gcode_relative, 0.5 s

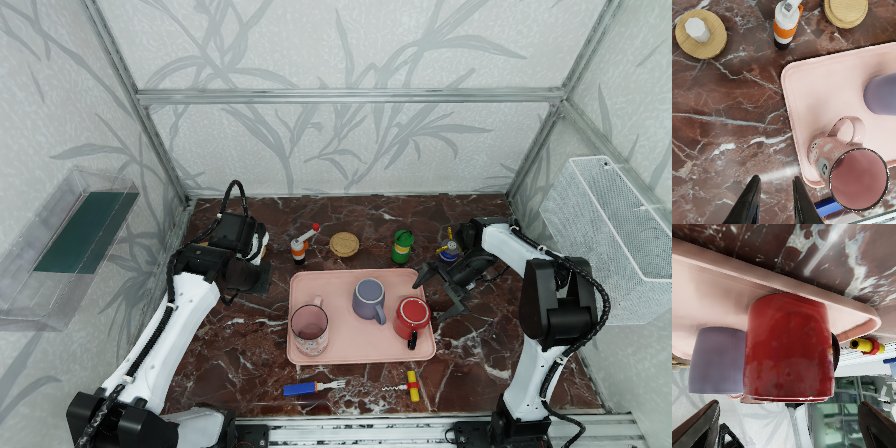R 283 -178 103, -30 64 -70, -90 -43 0, 95. L 288 225 205, 40 -15 -90, -19 -98 8, 24. Camera -116 57 889, 64 -1 -77, -1 -100 0

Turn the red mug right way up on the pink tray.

T1 G91 G1 X-4.9 Y18.0 Z-23.4 A-0.1 B-0.6 C-0.6 S96.0
T2 G91 G1 X0.0 Y0.0 Z0.0 A0.0 B0.0 C0.0 S24.4
